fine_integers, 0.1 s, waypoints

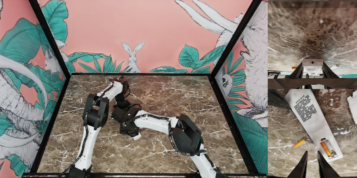R 245 92 35, 12 10 -99, -3 -99 -10, 26. L 365 119 18, -35 -18 -92, 51 -86 -2, 48. Camera -109 61 881, 63 0 -78, 1 -100 0
24497,9248,3466,-30360,509,-1813,2580,36489,11887,1773,28902,7940,-5952,4760

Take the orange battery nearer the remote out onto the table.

23830,7834,5094,-30047,-5720,-560,3059,36584,12180,1883,28975,7958,-5723,3030
